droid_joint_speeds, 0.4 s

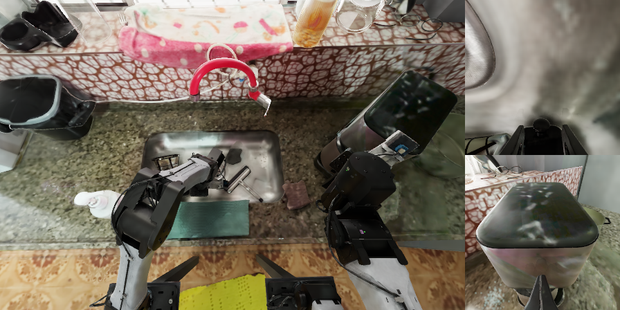R joints -2 65 47 -1 45 14, 339 -364 283, 64 -73 -24, -75 -66 -1, 0. L joints -26 139 84 -46 -18 60, 352 116 -92, -1 35 -94, -100 -2 1, 41. Camera 172 -26 679, 39 -2 -92, -3 -100 1

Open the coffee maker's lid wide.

[-0.03, 0.05, 0.21, -0.15, -0.02, -0.01, 1.00, 0.09, 0.04, -0.01, 0.05, 0.01, 0.00, 0.58]
